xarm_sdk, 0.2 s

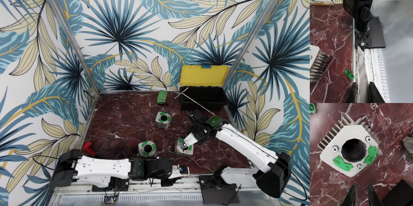R 204 -159 159, 17 13 -98, 81 54 22, 19. L 11 -57 167, -3 -78 -63, -100 3 1, 17. Camera -102 69 880, 62 -2 -78, -2 -100 1
right.set_servo_cartesian([204.0, -158.9, 159.3, 167.5, -1.0, 123.8])
right.set_gripper_position(173)
left.set_servo_cartesian([11.1, -57.0, 166.9, 178.7, -51.2, -90.5])
left.set_gripper_position(156)

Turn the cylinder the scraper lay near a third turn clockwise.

right.set_servo_cartesian([203.2, -128.3, 158.9, 169.3, 1.6, 141.6])
right.set_gripper_position(179)
left.set_servo_cartesian([11.2, -57.1, 166.9, 178.7, -51.2, -90.4])
left.set_gripper_position(0)
